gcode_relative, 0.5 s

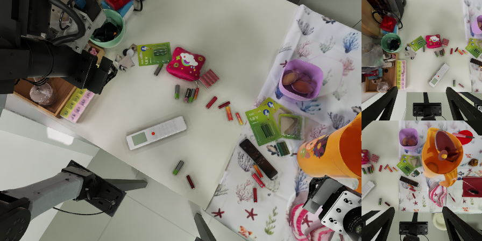R 276 -275 303, 45 1 -89, 1 -100 -1, 92. L 277 271 317, 50 -1 -87, -2 -100 0, 92. Camera 155 -8 758, 22 13 -97, 49 -87 0

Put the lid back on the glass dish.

M2
